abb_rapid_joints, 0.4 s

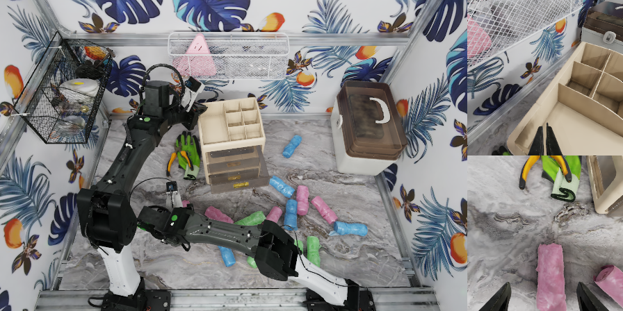R joints 72 143 129 -54 38 56, 272 196 89, 67 9 -74, 14 -99 1, 64. L joints -12 111 106 -23 31 18, 532 113 296, 63 -65 -43, -73 -69 -3, 5. Camera -86 26 944, 56 -1 -83, -1 -100 1
T_ROB_R: MoveAbsJ [71.9,143.1,129.4,-54.3,38.3,56.0], vmax, fine, tool0;
T_ROB_R: g_MoveTo 64.2;
T_ROB_L: MoveAbsJ [-11.5,111.1,105.6,-23.2,31.0,18.4], vmax, fine, tool0;
T_ROB_L: g_MoveTo 5.2;

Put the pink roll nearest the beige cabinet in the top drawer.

T_ROB_R: MoveAbsJ [71.3,142.8,122.8,-49.3,37.6,55.6], vmax, fine, tool0;
T_ROB_R: g_MoveTo 63.8;
T_ROB_L: MoveAbsJ [-11.5,111.6,104.4,-26.8,29.9,18.2], vmax, fine, tool0;
T_ROB_L: g_MoveTo 5.4;
